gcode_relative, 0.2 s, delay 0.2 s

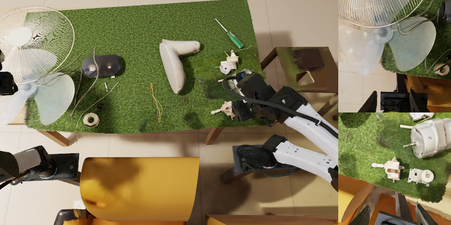R 156 -296 151, 35 11 -93, 33 -95 1, 58. L 221 461 233, 25 1 -97, 4 -100 0, 41. Camera -168 -25 1036, 34 -2 -94, -5 -100 1

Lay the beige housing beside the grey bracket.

M2
